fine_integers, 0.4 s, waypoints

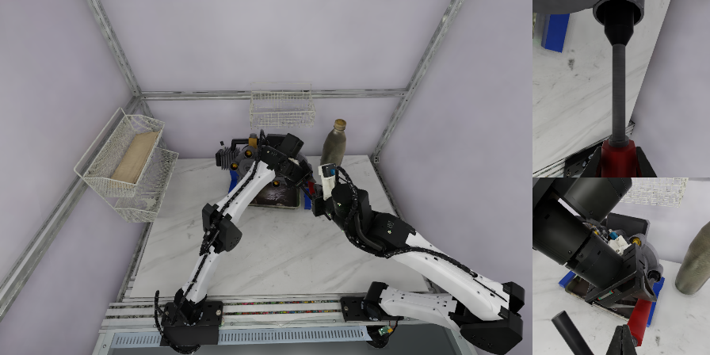R 280 -106 347, 89 26 -37, 29 -96 2, 0. L 375 -119 249, 9 -69 -72, 25 -68 69, 24. Camera -118 58 881, 64 -1 -77, -2 -100 0
28008,-10571,34713,-24517,-3798,-16752,0,37460,-11921,24873,23470,3453,-109,2397

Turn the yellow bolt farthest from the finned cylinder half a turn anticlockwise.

26732,-4722,31355,-23859,-4274,-16763,0,38609,-12102,24889,23296,3472,540,0
